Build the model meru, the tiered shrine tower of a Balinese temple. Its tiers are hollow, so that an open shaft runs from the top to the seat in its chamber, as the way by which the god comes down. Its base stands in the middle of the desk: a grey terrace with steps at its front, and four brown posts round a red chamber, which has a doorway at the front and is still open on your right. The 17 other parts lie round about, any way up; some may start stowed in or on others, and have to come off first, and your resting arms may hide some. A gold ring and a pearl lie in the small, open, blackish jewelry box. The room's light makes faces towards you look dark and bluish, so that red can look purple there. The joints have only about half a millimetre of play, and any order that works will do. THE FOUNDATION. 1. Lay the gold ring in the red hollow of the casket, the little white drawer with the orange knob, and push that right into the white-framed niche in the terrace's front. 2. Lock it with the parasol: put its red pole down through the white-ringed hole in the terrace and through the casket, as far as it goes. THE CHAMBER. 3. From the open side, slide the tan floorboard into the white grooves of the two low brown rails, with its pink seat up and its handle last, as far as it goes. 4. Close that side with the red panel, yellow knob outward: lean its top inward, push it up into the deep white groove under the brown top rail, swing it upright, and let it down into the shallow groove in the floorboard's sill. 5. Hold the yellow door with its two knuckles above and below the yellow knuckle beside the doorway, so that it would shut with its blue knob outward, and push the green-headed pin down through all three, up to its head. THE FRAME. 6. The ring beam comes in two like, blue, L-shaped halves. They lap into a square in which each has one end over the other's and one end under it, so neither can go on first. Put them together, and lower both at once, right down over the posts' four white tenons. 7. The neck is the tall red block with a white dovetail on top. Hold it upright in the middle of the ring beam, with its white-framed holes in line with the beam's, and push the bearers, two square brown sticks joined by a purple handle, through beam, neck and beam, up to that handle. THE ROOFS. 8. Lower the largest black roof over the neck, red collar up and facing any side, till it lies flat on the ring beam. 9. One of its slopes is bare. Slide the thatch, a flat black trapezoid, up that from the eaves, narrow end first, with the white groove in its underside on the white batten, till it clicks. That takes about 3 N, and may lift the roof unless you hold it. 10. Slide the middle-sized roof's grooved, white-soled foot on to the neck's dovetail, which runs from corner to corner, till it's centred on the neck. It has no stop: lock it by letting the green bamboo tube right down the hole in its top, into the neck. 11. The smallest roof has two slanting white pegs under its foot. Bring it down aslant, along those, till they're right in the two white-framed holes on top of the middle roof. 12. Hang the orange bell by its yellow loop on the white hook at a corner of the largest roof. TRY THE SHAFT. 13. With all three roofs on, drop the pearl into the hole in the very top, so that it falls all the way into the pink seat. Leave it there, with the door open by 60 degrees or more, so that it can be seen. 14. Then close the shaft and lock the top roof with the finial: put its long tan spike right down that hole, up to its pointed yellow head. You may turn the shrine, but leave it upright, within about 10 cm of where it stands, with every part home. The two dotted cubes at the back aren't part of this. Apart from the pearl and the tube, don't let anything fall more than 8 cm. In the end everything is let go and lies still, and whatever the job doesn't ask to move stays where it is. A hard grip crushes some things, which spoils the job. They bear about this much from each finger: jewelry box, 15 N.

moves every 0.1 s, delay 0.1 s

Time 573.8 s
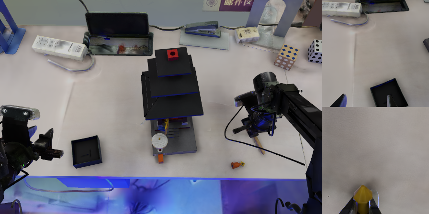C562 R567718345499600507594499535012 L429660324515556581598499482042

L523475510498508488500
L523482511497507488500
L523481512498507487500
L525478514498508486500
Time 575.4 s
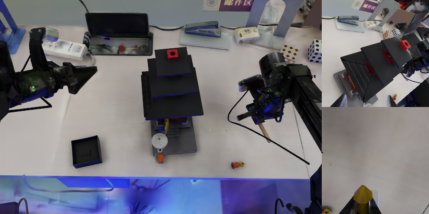C562 R566696348499600510593498536012 L463631346573539556567443452042

R500477502 L515491503496506493500
R498478504502500498490 L514492502496506493500
R496472507504499497490 L517489505496508492500
R494466511506499497490 L520489506495509491500
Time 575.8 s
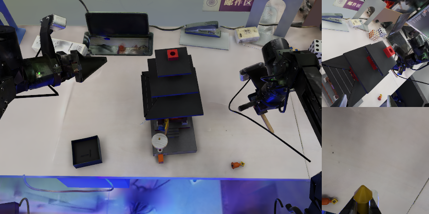C562 R564685351500599515593495537012 L468628349581534548557435450042

R497480506503500498490 L514493502497506494500
R496482507504500497490 L512493501497506495500
R493477512507499497490 L514491502497507494500
R489470516510499497490 L516493503495508494500
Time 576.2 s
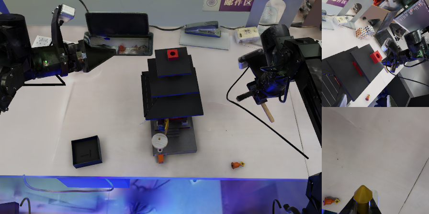C562 R561675355501597523592490539012 L473626351587530540548429449042

R487471517511499497490 L510495501496505496500
R485474518512499496490 L505497497498503498500
R486478517512500497490 L502498496
R484477518514500498490 L501498497
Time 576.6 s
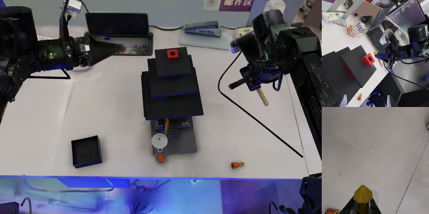C562 R555664360503592538590481539012 L476625352589528535544426449042

R482475520515500498490 L501499497
R484475518515500499490 L501499497
R483475517515501500490 L501500498
R481473517516501500490 L501499498
